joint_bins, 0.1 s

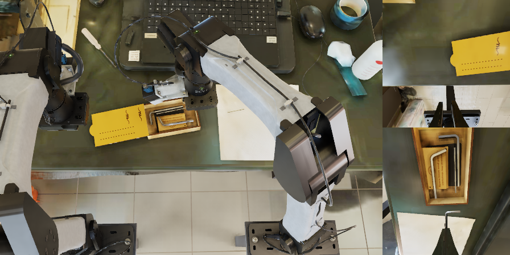R joints 36 112 95 -72 0 -62, 302 -13 84, 1 0 -100, 99 14 1, 1. L joints 5 83 67 -74 0 5, 240 251 104, -1 0 -100, 1 -100 0, 12. Camera -7 23 823, 31 -3 -95, -2 -100 3

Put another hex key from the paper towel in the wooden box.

130 131 132 128 128 126 0 128 128 128 128 128 128 31
